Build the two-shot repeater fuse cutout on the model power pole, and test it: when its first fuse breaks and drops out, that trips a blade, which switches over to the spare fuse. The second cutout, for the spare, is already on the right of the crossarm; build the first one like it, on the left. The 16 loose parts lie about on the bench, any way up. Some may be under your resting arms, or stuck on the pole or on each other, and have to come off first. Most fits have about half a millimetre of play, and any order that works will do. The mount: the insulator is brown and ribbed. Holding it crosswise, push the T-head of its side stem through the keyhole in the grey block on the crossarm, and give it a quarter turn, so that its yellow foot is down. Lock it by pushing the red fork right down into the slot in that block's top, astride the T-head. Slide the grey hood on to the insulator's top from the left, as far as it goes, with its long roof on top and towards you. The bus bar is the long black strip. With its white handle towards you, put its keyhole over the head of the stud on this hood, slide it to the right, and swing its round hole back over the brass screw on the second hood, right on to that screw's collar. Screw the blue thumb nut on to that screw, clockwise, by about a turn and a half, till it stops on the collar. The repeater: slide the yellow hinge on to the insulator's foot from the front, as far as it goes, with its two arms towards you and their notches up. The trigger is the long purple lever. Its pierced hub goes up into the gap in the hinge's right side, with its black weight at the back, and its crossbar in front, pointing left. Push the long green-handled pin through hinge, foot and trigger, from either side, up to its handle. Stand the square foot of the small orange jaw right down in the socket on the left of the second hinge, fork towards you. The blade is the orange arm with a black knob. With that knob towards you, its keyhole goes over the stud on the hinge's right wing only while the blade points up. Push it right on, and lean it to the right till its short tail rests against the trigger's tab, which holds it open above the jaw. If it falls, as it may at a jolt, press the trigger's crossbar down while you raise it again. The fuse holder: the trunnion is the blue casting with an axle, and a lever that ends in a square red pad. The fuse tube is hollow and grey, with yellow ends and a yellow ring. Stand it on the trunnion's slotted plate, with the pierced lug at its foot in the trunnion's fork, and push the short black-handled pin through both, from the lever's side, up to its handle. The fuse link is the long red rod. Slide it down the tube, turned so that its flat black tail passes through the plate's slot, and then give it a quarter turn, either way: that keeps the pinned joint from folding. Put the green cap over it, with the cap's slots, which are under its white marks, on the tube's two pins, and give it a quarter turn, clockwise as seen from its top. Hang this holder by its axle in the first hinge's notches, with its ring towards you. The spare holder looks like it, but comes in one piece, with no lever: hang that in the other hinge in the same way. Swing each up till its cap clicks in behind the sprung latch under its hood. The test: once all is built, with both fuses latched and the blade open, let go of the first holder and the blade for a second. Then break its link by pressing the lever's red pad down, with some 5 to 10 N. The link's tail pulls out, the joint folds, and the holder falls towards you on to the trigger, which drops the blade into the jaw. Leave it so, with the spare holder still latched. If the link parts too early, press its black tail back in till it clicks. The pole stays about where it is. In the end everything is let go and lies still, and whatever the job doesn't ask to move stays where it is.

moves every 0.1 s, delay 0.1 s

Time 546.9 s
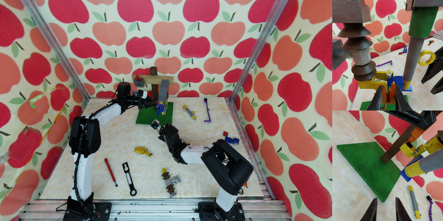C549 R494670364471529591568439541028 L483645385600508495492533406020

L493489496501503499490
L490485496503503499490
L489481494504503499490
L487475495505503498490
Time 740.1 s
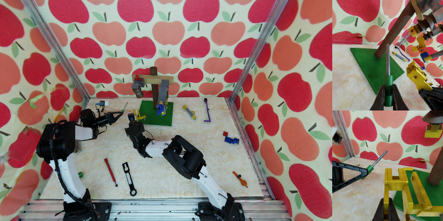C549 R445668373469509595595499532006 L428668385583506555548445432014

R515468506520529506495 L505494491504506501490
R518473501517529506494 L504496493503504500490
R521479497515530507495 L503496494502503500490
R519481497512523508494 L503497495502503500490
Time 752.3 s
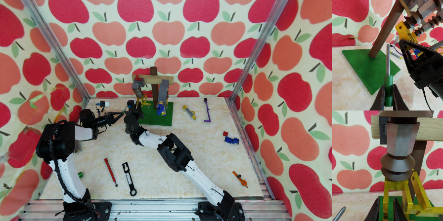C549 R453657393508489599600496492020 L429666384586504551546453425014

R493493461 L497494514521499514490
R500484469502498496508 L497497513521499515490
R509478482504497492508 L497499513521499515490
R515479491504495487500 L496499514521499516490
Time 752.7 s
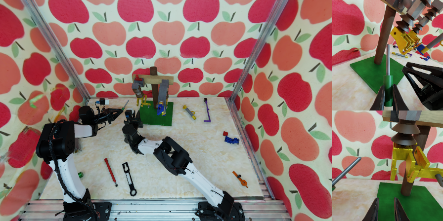C549 R451665383504492600599487495028 L429663387586504551550479416014

R517483497504494484500 L496499515520498516490
R517488497504492481500 L496500514520498516490
R514488495505490480500 L496501514519498516490
R513487492506489480500 L496501514519498516490
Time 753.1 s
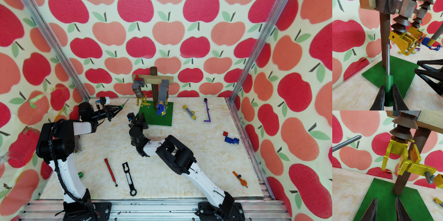C549 R458669382496493600594467501028 L428660391586505552551507414014

R512485490507489480500 L496500514519499516490
R512483487508489480500 L496500513519499516490
R513483486508489480500 L496501513519499516490
R514482484509489481500 L496502513518499516490
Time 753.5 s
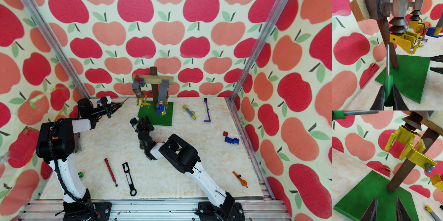C549 R464674379484494599583445510028 L427656395585506552547535419014

R514482483510489481500 L496502513518499516490
R508478488509491488500 L496502512518499516490
R502475493508494494500 L496504512517499516490
R498473497507496500500 L496504512517499516490
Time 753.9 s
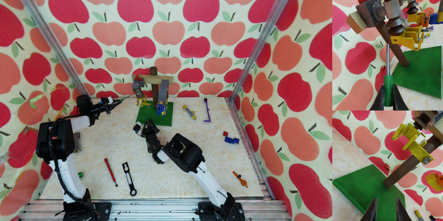C549 R468676375475494597571431515028 L426653398584507553539560430014

R499474497506498502500 L496504512517499516490
R500477498505499502500 L496504511517499516490
R501478498504499502500 L496505511517499516490
R501479498504499502500 L496505511516499516490
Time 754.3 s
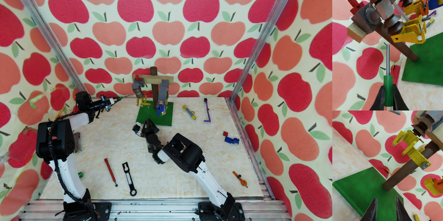C549 R467675375473493596570430514028 L425649400583509554527580446014

R501479498503500502500 L496504511516499517490
R502479499503500502500 L496505511516499517490
R502479499503500503500 L496505510516500517490
R502480499503500502500 L498505509516500516490
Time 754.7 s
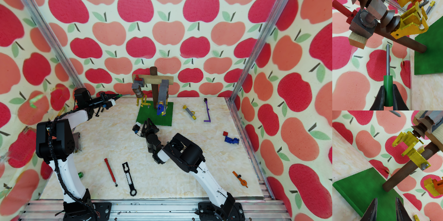C549 R467674375473492596570430514028 L425646403582510556512593466014

R502481499503500502500 L501505509515501516490
R502481499503500502500 L505510506508500511490
R502481499503500502500 L508512504502500506490
R502481499503500502500 L509516502497499503490
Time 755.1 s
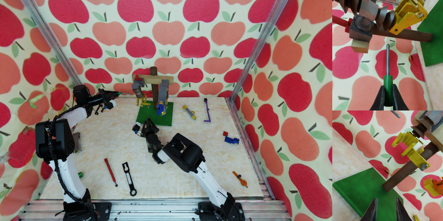C549 R467674375473492596570430514028 L424643404581511557499598482014

R502481499503500502500 L512515501495499501490
R502483499503500502500 L513515501494499500490
R501489499 L512515500494499499490
R501496499 L509514500494498499490
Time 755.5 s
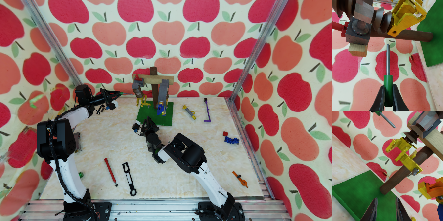C549 R467669375473489596572432512028 L427644405582512557497599484014

L505513500494498499490
R500502499 L503511500494498499490
L503510500494498499490
L503510500494499499490
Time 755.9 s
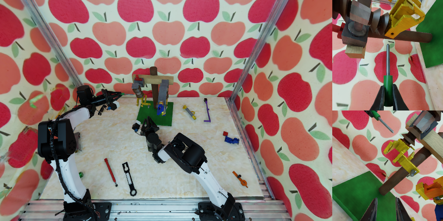C549 R467669375473489596572431512028 L428645405581512557497598483014

L503510500494499499490
L503510500494499499490
L503510500494499499490
L503510500494499499490
L503510500494499499490
L503509499495499499490
L502508499495499499490
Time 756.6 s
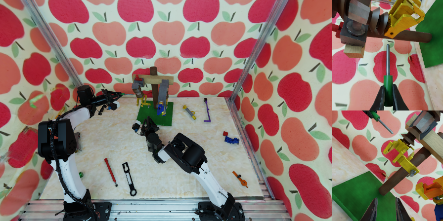C549 R467669375473489596572431512028 L428645405581513557497598482014

L501507499496499499490
L500505499497500499490
L500504499497500499490
L500504499
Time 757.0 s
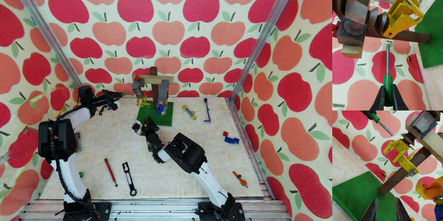C549 R467669375473489596572431512028 L429646405581514557497598480014

L500504499
L500503499
L500503500
L500503500
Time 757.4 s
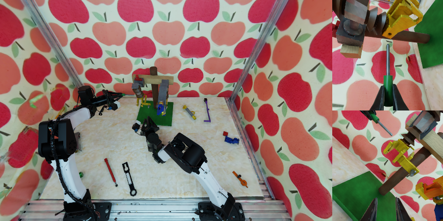C549 R467669375473489596572431512028 L429647405581514557497598479014

L500503500
L500502500
L500502500
L500502500
L500502500
L500502500
L500502500
L500502500
L500502500
hold
L504502499500500499490
L507503499501501499490
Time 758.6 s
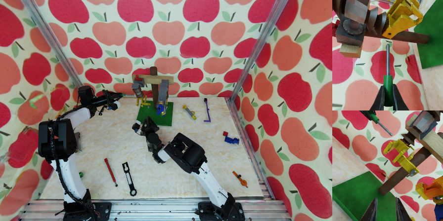C549 R467669375473489596572431512028 L429647405581515557498598478014

L509503499
L509500500503501500490
L508499501503500500490
L508500501
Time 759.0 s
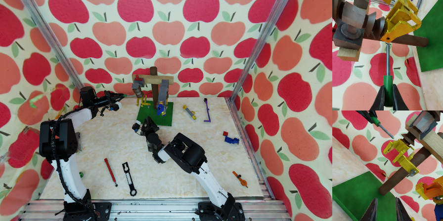C549 R467669375473489596572431512028 L432648404582514556499597478014

L507500501
L505499501
L502498502
L500497502
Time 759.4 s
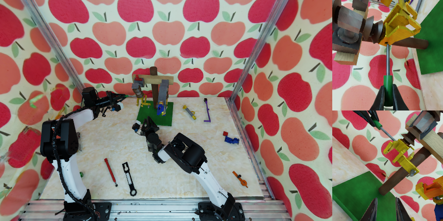C549 R467669375473489596572431512028 L434648404582514556499597477014

L499497502
L499497501
L499497501
L500497501
L500497501
L499497501
L499497501
L500496501
L500496501
L500497501
L500496501503500501490
L501496501503500501490
L501496501503500501490
L501496501503500501490
L501496501503500501490
L501496501503500501490
L501496501503500501490
L500496501503500501490
L499497502503499501490
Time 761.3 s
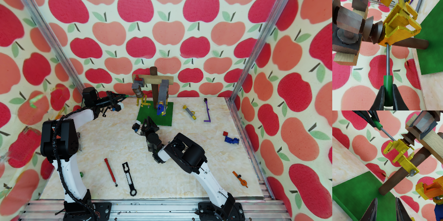C549 R467669375473489596572431512028 L434648404582514556498598478014

L499497501
L499497501
L500498501
hold
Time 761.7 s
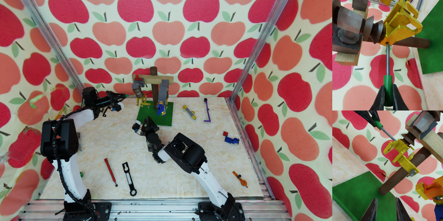C549 R467669375473489596572431512028 L434648404581513557498598480014

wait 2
L499498500
hold
L500499500
L501499500
L502499499
L502499499
L502499499
L502499499
L504499498
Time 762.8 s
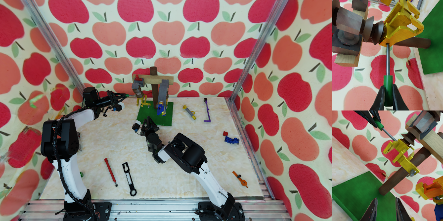C549 R467669375473489596572431512028 L435648404581513557498598480014

L505499498
L504500498
L504500498
L504500498
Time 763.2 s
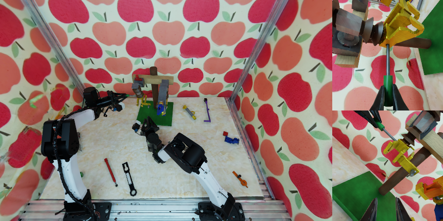C549 R467669375473489596572431512028 L435648404582513556498598481014

L504500498
L503500498
L503500498
L502500498
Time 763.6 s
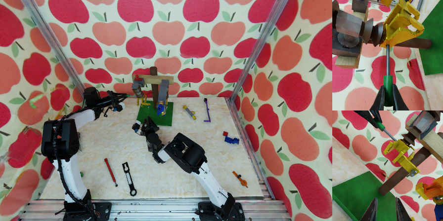C549 R467669375473489596572431512028 L436648404582512556498598482014

L502500498
L502500498
L502500498
L502500499
hold
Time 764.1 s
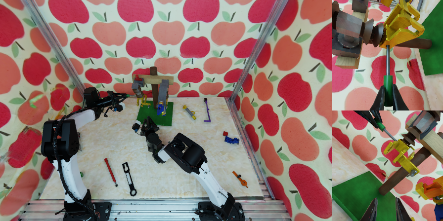C549 R467669375473489596572431512028 L436648404581513557498598481014

hold
L497500500
L497500500
L500500499499500499508
L502500499
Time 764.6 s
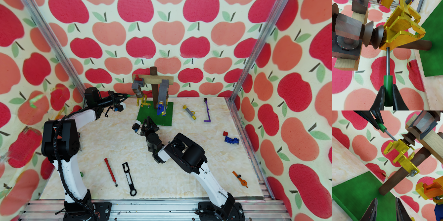C549 R467669375473489596572431512028 L437648404582513556498598481014

L504500499
L507500499
L509500499
L511500499
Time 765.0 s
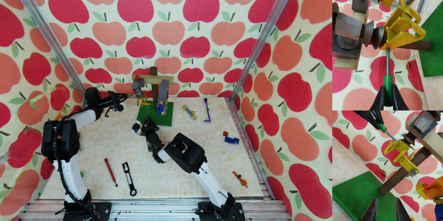C549 R467669375473489596572431512028 L438648404581513557499598480014

L510500499
L507500499
L506500499
L508500499
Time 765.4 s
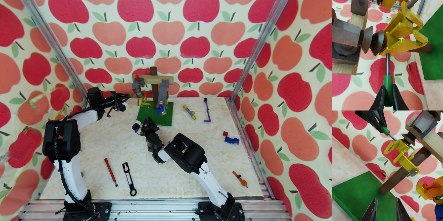C549 R467669375473489596572431512028 L440648404581513557499598479014

L507500499
L506500499
L505500499
L504500499
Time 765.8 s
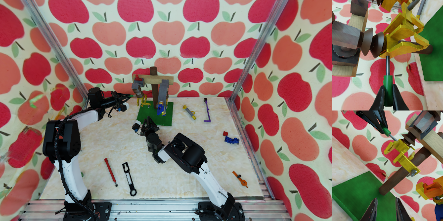C549 R467669375473489596572431512028 L441648403581513557499598479014

L504500499
L503500499
L503499499
L503500499
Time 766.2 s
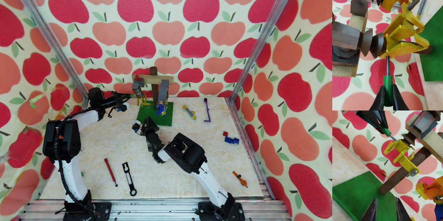C549 R467669375473489596572431512028 L441648403581513557499598480014

L503500500
L503500500
L503499499
L503500499
L502500499
L502500499
L503500499
L504499499500502500500
L506499499
L506499499
L505499499
L505499499
L505499499
L505499499
L505499499
L505499499
L505499499
L505499499
L505499499
L505499499
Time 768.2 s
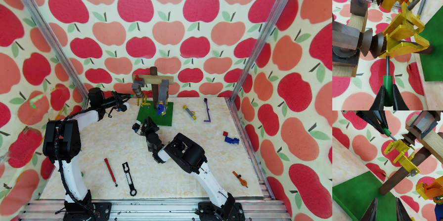C549 R468669375473489596572431512028 L441648404581513557499598479014

L504499499
L504499499
L504499499
L504499499
L504499499
L504499499
L504499499
L504499499
L503499499
L503499499
L502499499501501500490
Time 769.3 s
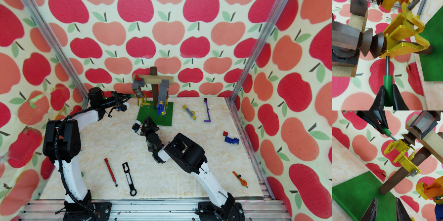C549 R467669375473489596572431512028 L442648404581513557499598479014

L500500499500500500490
L500500499500500500514
L500500499500500500514
L500500499500500500511
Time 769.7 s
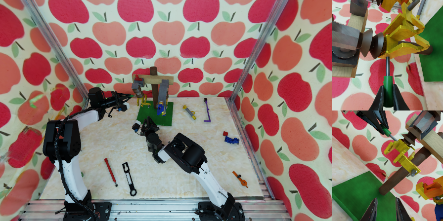C549 R468669375473489596572431512028 L446648402583513554498598479026

L485499504500497500500
L473500508500493500500
L474500508500494500500
L483499505500495500500
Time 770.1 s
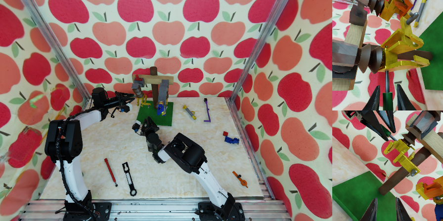C549 R467669375473489596572431512028 L446648402583513554498598479026

L486500505500496500500
L487500504500496500500
L487500504500496500500
L487499504500496500500
L486499504500496500500
L486499504500496500500
L487500504500496500500
L487500504500496500500
L487499504500496500500
L487500504500496500500
L487500504500496500500
L486500504500496500500
L486500504500496500500
L487499504500496500500
L487499504500496500500
L487500504500496500500
L487500504500496500500
L487500504500496500500
L486500504500496500500
L486499504500496500500
L489500504500497500500
L489500504500497500500
L489500504500497500500
L489500504500497500500
L489500503500497500500
L491500503500497500500
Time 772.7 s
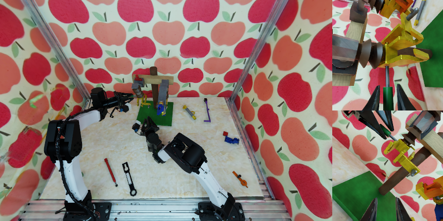C549 R468669375473489596572431512028 L445648402583513554498598479026

L494500502
L498500501
L498500501
L498500501
L498500501
L498500501
L498500501
L498500501
L498500501
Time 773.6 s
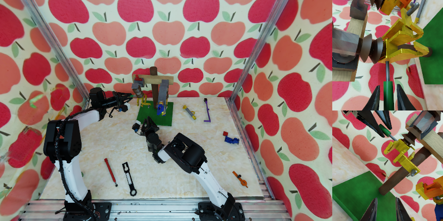C549 R468669375473489596572431512028 L443648403582513556498598479026

hold
hold
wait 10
L492499501
L485499503
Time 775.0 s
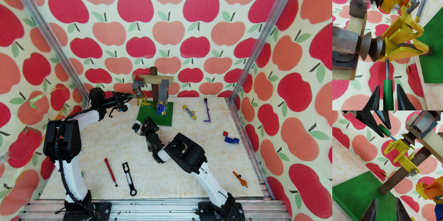C549 R468669375473489596572431512028 L443648403581513556499598479026

L485499503
L486499502
L491500501
L493500501500503500500
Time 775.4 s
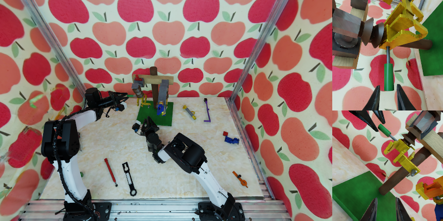C549 R468669375473489596572431512028 L436648404580513559500598479026

L496500501500503500500
L496502501500503501500
L497502501500504501500
L495502502500504501500
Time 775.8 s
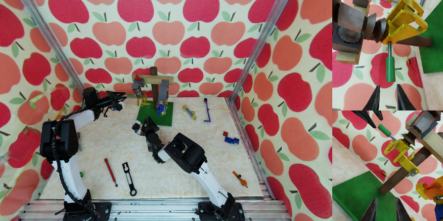C549 R468669375473489596572431512028 L434647404579513559500598479026

L494503502500504500500
L495506502499503500500
L498508501499503500500
L502509501499504500500
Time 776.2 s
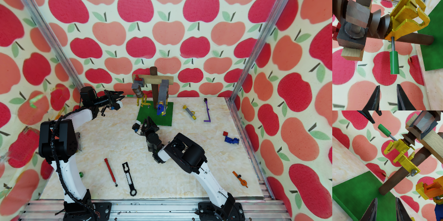C549 R468669375473489596572431512028 L431646405579512560500598480026

L503509501499504501500
L503509502499503501500
L503509502499503501500
L503509502498503500500
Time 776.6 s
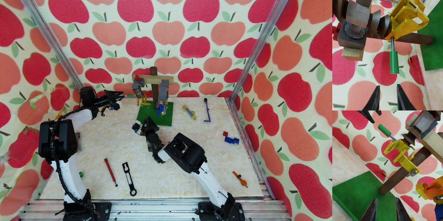C549 R468669375473489596572431512028 L431646405580512559499598480026

L503508502498503500500
L502508502498503500500
L503508502498503500500
L503508502499503500500
L503509502499503500500
L503508502499503500500
L503508502499503500500
L503508502499503500500
L503508502499503500500
L503508502499503500500
L502508502
L502506501
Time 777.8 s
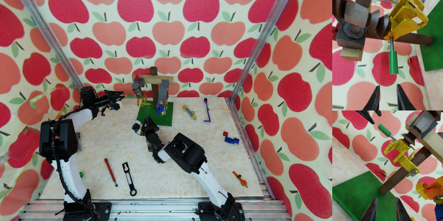C549 R468669375473489596572431512028 L432646405580512558499598480026

L501504500
hold
hold
hold
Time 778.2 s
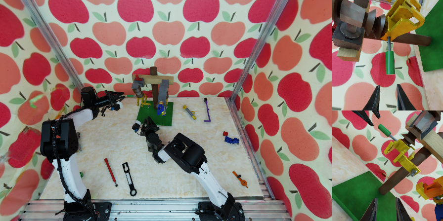C549 R468669375473489596572431512028 L432647405581513557499598480026

L504501500499501500483
L506501499499501500483
L508501499499501500491
L508502499
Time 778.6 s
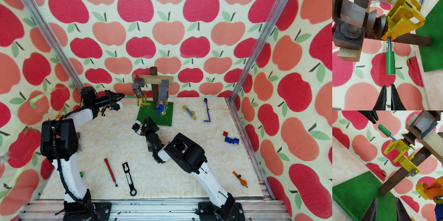C549 R468669375473489596572431512028 L432647405581513557499598480008

L508501499
L507502499
L505501499
L503501500
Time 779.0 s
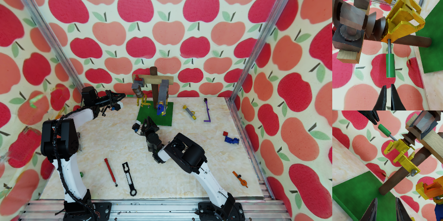C549 R468669375473489596572431512028 L433647405582513556499598480008

L503501500
L503501500
L503501499
L503501499
L503502500
L503502500
L503502499
L503501500
L503502500
L506501499
L508501499
L508501499
L508501499
L507501500
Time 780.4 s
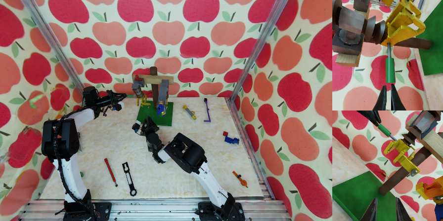C549 R468669375473489596572431512028 L435647405582513555499598480008

L505501500
L504501500
L503501499
L502501499
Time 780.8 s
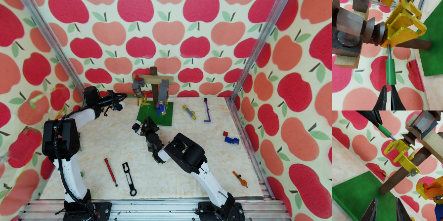C549 R468669375473489596572431512028 L436647405582513556498598480008

L502501499
L502501499
L502501499
L502501499
L502500499
L502498499
L501496499
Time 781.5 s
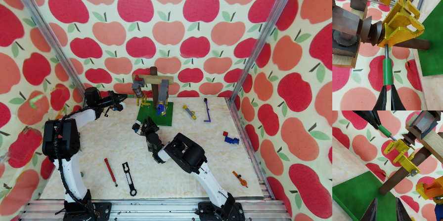C549 R468669375473489596572431512028 L436649405581514557499598478008

L501495499
L501495499
L501495499
R502481490493496500500 L501495499
R503463478486491500500 L501495498
